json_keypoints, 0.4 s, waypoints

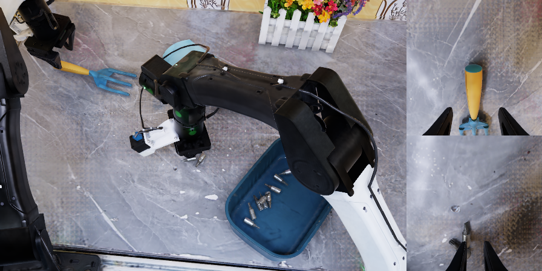R 274 67 30, 1 3 -100, 93 36 2, 20. L 492 403 59, 11 -3 -99, 97 -23 11, 55. Camera -118 -4 726, 52 5 -85, 9 -100 -1
{"right": {"points": [272.1, 63.4, 149.8, 255.1, 60.3, 29.4, 292.4, 74.5, 30.4]}, "left": {"points": [479.2, 407.0, 178.1, 528.5, 394.3, 63.1, 455.7, 411.7, 54.6]}}

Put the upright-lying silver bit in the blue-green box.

{"right": {"points": [267.4, 65.3, 135.4, 248.3, 57.9, 15.5, 285.2, 72.4, 15.3]}, "left": {"points": [479.0, 406.9, 178.2, 528.7, 394.2, 63.2, 454.9, 411.8, 54.7]}}
